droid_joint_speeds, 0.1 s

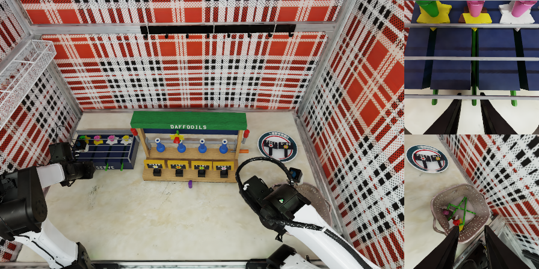R joints 36 51 47 -87 49 61, 155 -349 196, 42 -63 -65, -54 -75 38, 44. L joints 19 98 47 -5 10 15, 382 402 41, 57 1 -82, 1 -100 -1, 34. Camera -130 -72 877, 64 1 -77, 0 -100 -1

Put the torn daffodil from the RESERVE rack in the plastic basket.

[0.00, 0.00, 0.00, 0.00, 0.00, 0.00, 0.53, 0.01, 0.01, 0.02, -0.02, 0.00, 0.01, 0.63]
